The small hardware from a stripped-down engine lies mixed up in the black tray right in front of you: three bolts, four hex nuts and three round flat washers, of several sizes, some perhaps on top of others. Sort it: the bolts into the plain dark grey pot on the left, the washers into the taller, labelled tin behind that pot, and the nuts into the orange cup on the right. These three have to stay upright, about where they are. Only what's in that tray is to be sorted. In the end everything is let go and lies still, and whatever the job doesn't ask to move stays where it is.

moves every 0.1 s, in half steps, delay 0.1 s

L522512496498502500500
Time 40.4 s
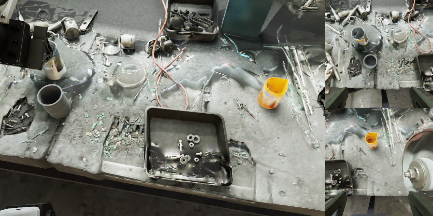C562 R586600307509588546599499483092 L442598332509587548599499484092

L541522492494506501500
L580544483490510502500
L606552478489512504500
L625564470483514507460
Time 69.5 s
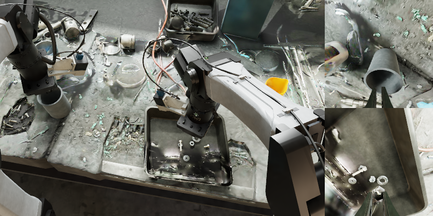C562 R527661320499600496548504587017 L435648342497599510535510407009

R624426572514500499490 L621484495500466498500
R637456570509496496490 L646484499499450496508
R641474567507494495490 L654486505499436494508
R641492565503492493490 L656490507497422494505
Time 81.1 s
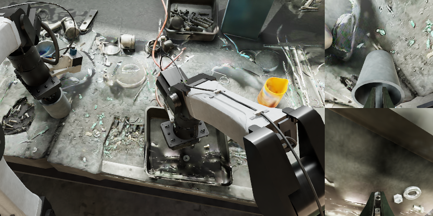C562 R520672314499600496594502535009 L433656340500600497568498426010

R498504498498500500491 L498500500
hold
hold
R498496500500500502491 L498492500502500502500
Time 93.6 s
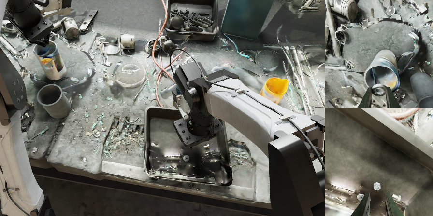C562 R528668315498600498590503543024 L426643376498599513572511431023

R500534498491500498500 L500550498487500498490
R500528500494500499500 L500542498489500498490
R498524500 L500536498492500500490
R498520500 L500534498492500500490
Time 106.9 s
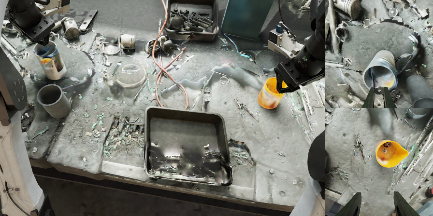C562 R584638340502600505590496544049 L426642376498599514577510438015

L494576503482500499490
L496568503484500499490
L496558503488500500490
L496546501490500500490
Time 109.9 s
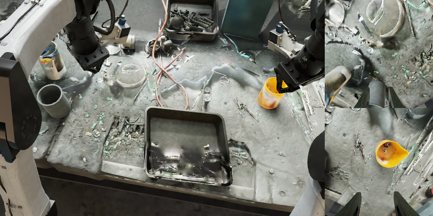C562 R584638340502600505590496544049 L465644355499600508559507420029

L641496414497530496500
L640498412497530496500
L640500410497530494493
L638502411495530495493
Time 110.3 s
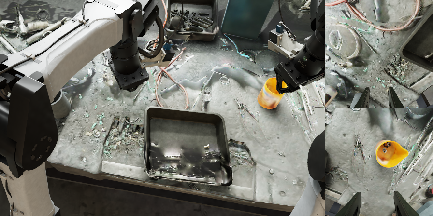C562 R584638340502600505590496544049 L489645343500600506541505409028

L638506411493528495500
L642510414491526496500
L645516416489524498500
L644520414489520498500
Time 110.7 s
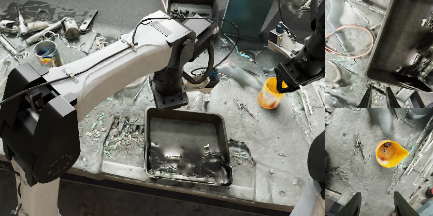C562 R584638340502600505590496544049 L512647330502600505523504403023

L628538423491516498500
L613556428491512498500
L577570447493506497500
L554576463493502497500
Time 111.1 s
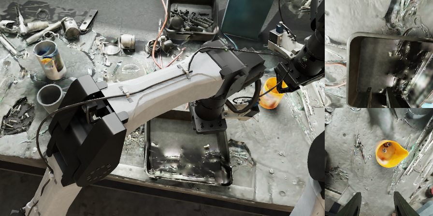C562 R584638340502600505590496544049 L533654319502600502511502401023

L523564473494500499500
L503560473493498503500
L497542472491498504500
L497526474493500503500
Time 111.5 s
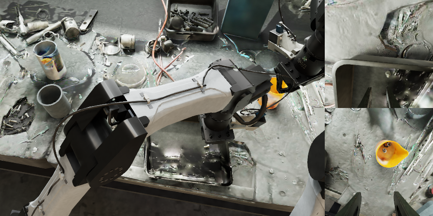C562 R584638340502600505590496544049 L538663318504600503510503401023

L499516476493500503500
L499514476493500503500
L499514476492500501500
L499514476492500501500
L498512478494500501500
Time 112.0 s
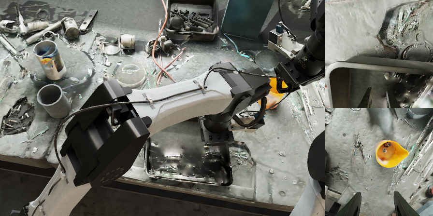C562 R584638340502600505590496544049 L538665317503600502510502401023

L501506486
L501502494
hold
hold
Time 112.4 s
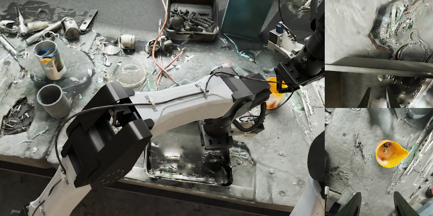C562 R584638340502600505590496544049 L538666315502600500510499401023

hold
L500496502
L500496502
L500496502
L500496502
L500496502
hold
L502508500498500500500
L506518499496500501500
L506526499
L504534497494500503500
L500536498495500505500
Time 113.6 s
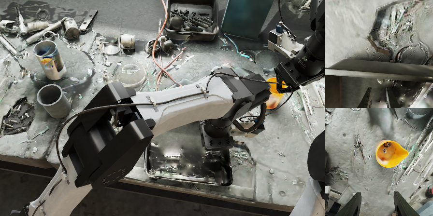C562 R584638340502600505590496544049 L539667315503600499510499401023

L497536496495500507500
L498530498495500505500
L498524498
L500518500
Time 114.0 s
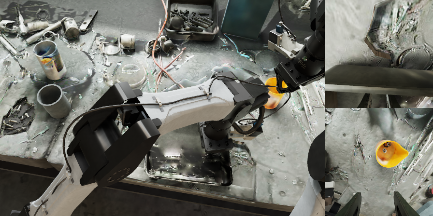C562 R584638340502600505590496544049 L538671315501600497510497401023

L500514500
L498514500
L498514500
L498514500
L498512500
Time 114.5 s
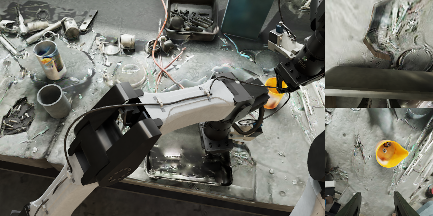C562 R584638340502600505590496544049 L538672314501600497511497401023

L500506500500500502477
L500502502500500500477
L500500502500500500492
L500500502500500500492
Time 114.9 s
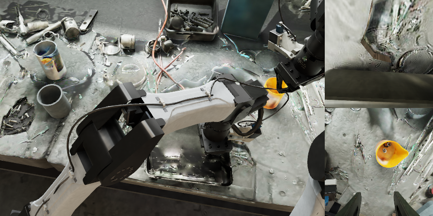C562 R584638340502600505590496544049 L538673314500600496511496401009

L500498502500500500491
L500492502
L502484502502500498491
L502470502503500495492
L502456502505500493492
L500426502505500495491
L498396502505500495492
L485356515510500490492
L466332527513500485492
L424348537516500487492
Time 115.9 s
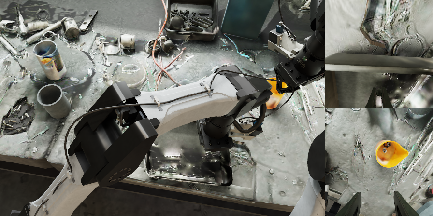C562 R584638340502600505590496544049 L536666313496600494511494401009

L390378551518502486492
L355424550515502495492
L340458545513506502492
L339474543515508503491
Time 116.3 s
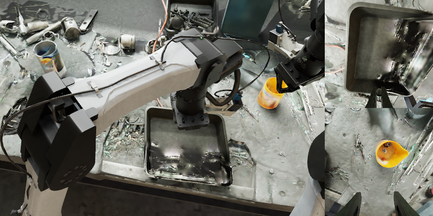C562 R584638340502600505590496544049 L521648319502600497514497401009

L339476541515510505491
L339472541517512505492
L341472540517512505492
L340474538517512505491
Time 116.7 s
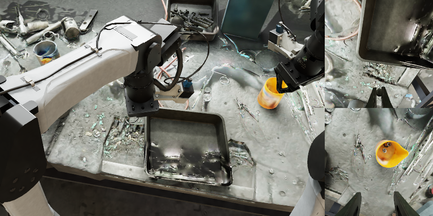C562 R584638340502600505590496544049 L491647327501600501516501401009

L340478538515514505492
L342478536514516508491
L342480534514516508492
L353482530512516508491
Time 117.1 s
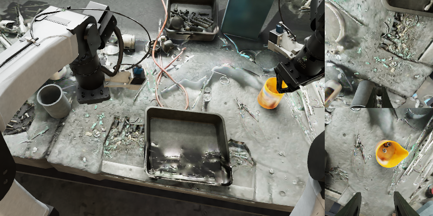C562 R584638340502600505590496544049 L465645335500600506518506402009

L362484526511516506491
L386488520509518506491
L405492516507516505491
L437500512505516503492
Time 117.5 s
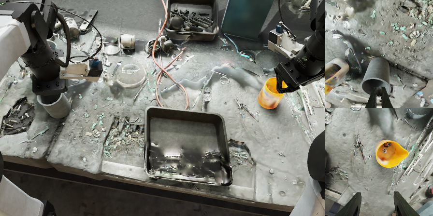C562 R584638340502600505590496544049 L442645340499600510517510402009

L459508512504514501492
L483506507502512500491
L494502499500508500492
hold
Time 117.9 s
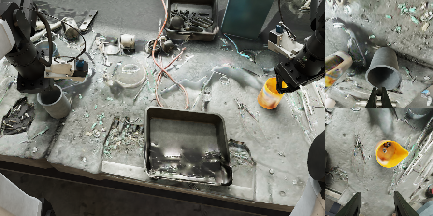C562 R584638340502600505590496544049 L435646342498599511512512401009

hold
L499498496
L499498496
hold
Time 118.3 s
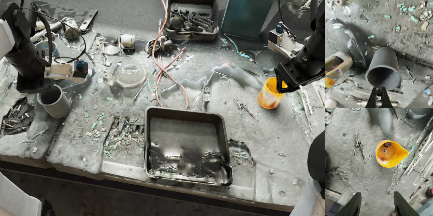C562 R584638340502600505590496544049 L435646342498599511510511401009

hold
hold
hold
hold
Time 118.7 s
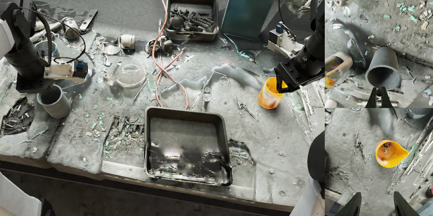C562 R584638340502600505590496544049 L435646342498599511510511401009

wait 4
L497512496494500501491
L497528493488500500491
L497546493482500501491
L497562493476500501491
L497562494478500500492
L497554496482500499491
L497540496486500501491
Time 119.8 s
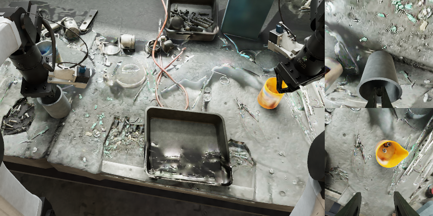C562 R584638340502600505590496544049 L435654341499600502510502401009

L498532498490500502492
L498524500492500501491
L498518502
L496516503
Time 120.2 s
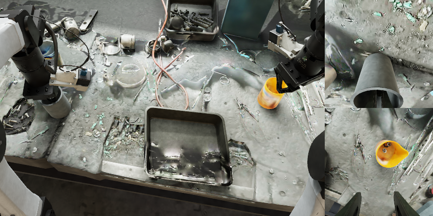C562 R584638340502600505590496544049 L435656340500600498510498401009

L497514505
L497512505496500503514
L497512505496500503506
L497508505
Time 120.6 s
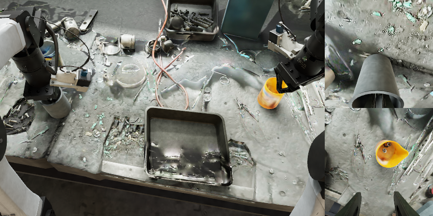C562 R584638340502600505590496544049 L435657340500600497510497401011

L497502505
L497500505
L497498507
L499498504
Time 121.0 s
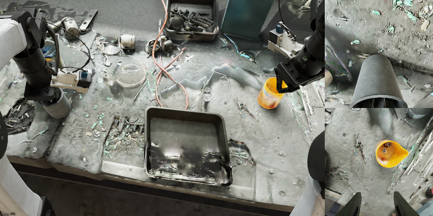C562 R584638340502600505590496544049 L435659340499600495510496401015

L499490504504500501500
L499482504506500501500
L501466504510500500500
L501448504516500501500
L501424504525500501500
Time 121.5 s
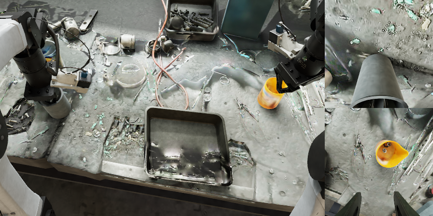C562 R584638340502600505590496544049 L435658340499600496510496401015

L501404504533500502500
L502404498527500501500
L502414491516500501500
L504430477508500500500
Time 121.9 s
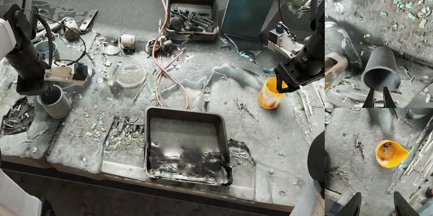C562 R584638340502600505590496544049 L435647340497600508510508401015

L505438464506500501500
L506444454508500500535
L505450450510500500535
L506464454506500501516
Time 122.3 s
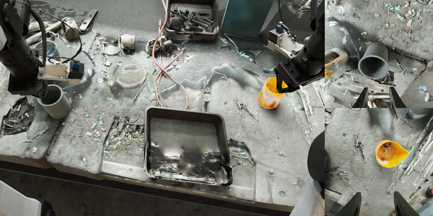C562 R584638340502600505590496544049 L435639336497599510510510401041

L506484454
L504496467
L503500475
L502498479
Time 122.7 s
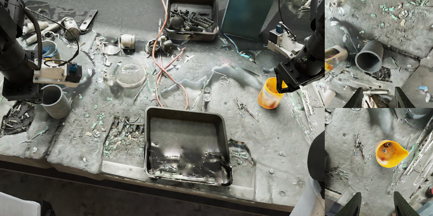C562 R584638340502600505590496544049 L435636332497599511510511401049

L502498479
L502498479
L502498479
L501496486
L500498492
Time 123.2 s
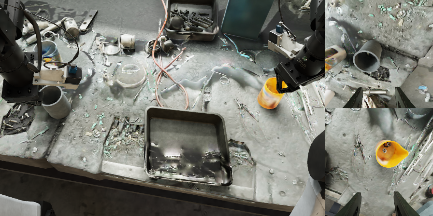C562 R584638340502600505590496544049 L436636331497599511510511401049

L501500496
hold
hold
hold
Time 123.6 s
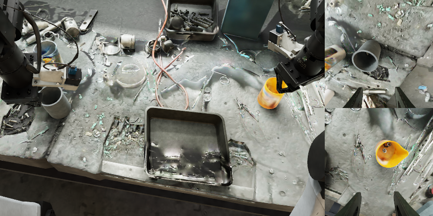C562 R584638340502600505590496544049 L436635330497599511510511401049

hold
hold
hold
hold
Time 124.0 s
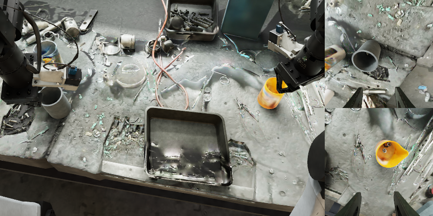C562 R584638340502600505590496544049 L436636330497599511510511401049

hold
hold
hold
hold
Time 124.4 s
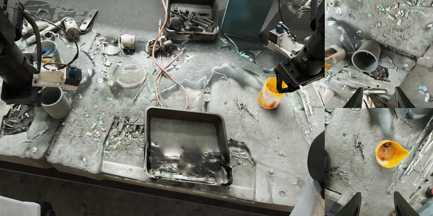C562 R584638340502600505590496544049 L436636330497599511510511401049

hold
hold
hold
hold
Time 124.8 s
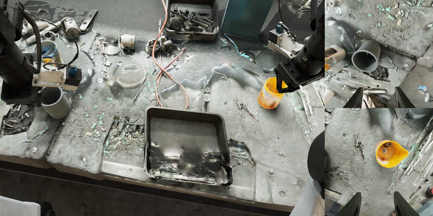C562 R584638340502600505590496544049 L436636330497599511510511401049

done
